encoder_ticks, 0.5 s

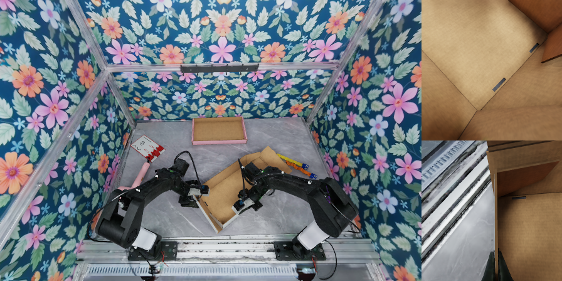R joints 35 93 53 -49 -41 -92, 144 -70 59, -41 52 -75, 79 61 -2, 4. L joints -22 85 45 -41 35 74, 207 122 52, -11 -57 -81, -99 16 3, 74. Camera -107 50 910, 61 1 -79, 0 -100 -2
2442,3110,2646,1486,1577,1006,4,1798,3021,2566,1587,2447,2889,74

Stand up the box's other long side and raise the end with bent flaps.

2444,3123,2645,1508,1592,1002,0,1787,3118,2697,1433,2450,2873,73
